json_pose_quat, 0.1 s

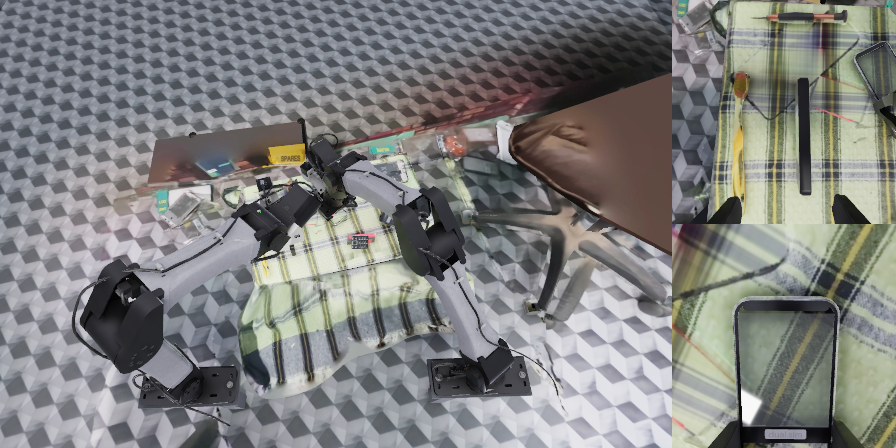R 433 1 14, 20 17 -97, 66 -76 0, 52. L 315 116 128, 51 12 -85, 25 -97 1, 55. Camera -103 -17 950, 46 0 -89, -3 -100 -2
{"right": {"position": [0.433, 0.001, 0.014], "rotation": [0.045, -0.929, -0.347, -0.123], "gripper": 0.052}, "left": {"position": [0.315, 0.116, 0.128], "rotation": [0.029, -0.955, -0.125, -0.269], "gripper": 0.055}}

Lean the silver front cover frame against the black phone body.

{"right": {"position": [0.431, -0.001, 0.049], "rotation": [0.088, -0.928, -0.338, -0.129], "gripper": 0.037}, "left": {"rotation": [0.028, -0.954, -0.126, -0.269], "gripper": 0.056}}
